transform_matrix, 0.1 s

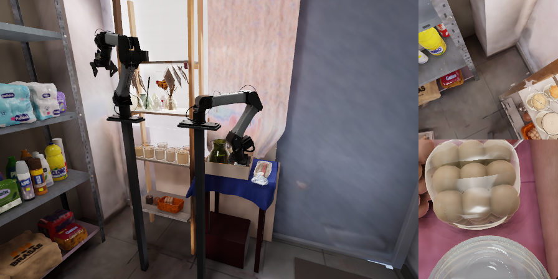R 257 -403 -297, 60 -1 -80, -2 -100 -1, 86. L 95 448 248, 25 55 -80, 91 -41 0, 92. Camera -947 -620 260, 90 32 -31, 33 -94 0
right matrix: 0.796 -0.022 0.605 0.257 -0.022 -1.000 -0.008 -0.403 0.605 -0.007 -0.796 -0.297; gripper: 0.086
left matrix: 0.324 0.912 0.251 0.095 0.726 -0.410 0.552 0.448 0.606 0.003 -0.795 0.248; gripper: 0.092

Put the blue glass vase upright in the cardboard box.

right matrix: 0.787 -0.015 0.616 0.260 -0.013 -1.000 -0.007 -0.406 0.616 -0.003 -0.787 -0.293; gripper: 0.087
left matrix: 0.325 0.912 0.251 0.095 0.727 -0.411 0.550 0.448 0.605 0.004 -0.796 0.248
